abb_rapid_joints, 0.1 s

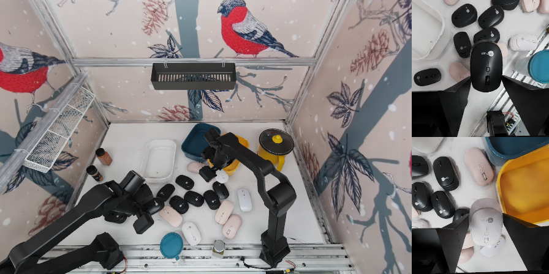R joints -24 106 86 -62 -4 -12, 318 -105 108, 8 12 -99, 68 -74 -4, 56. L joints 12 53 45 -64 4 15, 139 183 129, 20 -24 -95, -81 -59 -2, 53. Camera -135 -55 878, 65 0 -76, -1 -100 0
T_ROB_R: MoveAbsJ [-24.1,106.4,86.4,-62.3,-3.8,-11.7], vmax, fine, tool0;
T_ROB_R: g_MoveTo 56.2;
T_ROB_L: MoveAbsJ [12.3,53.5,45.4,-64.3,3.7,15.3], vmax, fine, tool0;
T_ROB_L: g_MoveTo 53.3;

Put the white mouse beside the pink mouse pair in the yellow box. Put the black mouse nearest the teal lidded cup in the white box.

T_ROB_R: MoveAbsJ [-31.4,115.7,98.3,-64.3,-6.6,-28.5], vmax, fine, tool0;
T_ROB_R: g_MoveTo 45.7;
T_ROB_L: MoveAbsJ [27.8,71.6,57.4,-64.6,8.4,41.5], vmax, fine, tool0;
T_ROB_L: g_MoveTo 45.7;
